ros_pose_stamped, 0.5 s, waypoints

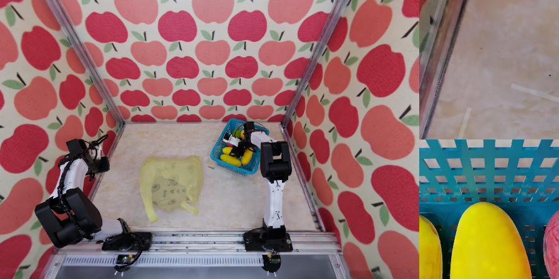R 473 -190 36, 21 49 -85, 91 -41 -1, 55. L 299 464 152, 46 15 -88, 29 -96 -1, 28. Camera -129 -59 879, 64 1 -77, 0 -100 -1
right_pose: {position: {x: 0.4729, y: -0.1897, z: 0.0365}, orientation: {x: -0.809, y: -0.519, z: -0.228, w: 0.155}}
right_gripper: {position: 0.0553}
left_pose: {position: {x: 0.2991, y: 0.4637, z: 0.1524}, orientation: {x: -0.958, y: -0.140, z: -0.245, w: 0.042}}
left_gripper: {position: 0.0281}

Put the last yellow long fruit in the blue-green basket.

right_pose: {position: {x: 0.4688, y: -0.2014, z: 0.1093}, orientation: {x: -0.821, y: -0.499, z: -0.233, w: 0.146}}
right_gripper: {position: 0.0556}
left_pose: {position: {x: 0.2990, y: 0.4638, z: 0.1524}, orientation: {x: -0.959, y: -0.139, z: -0.245, w: 0.042}}
left_gripper: {position: 0.0284}
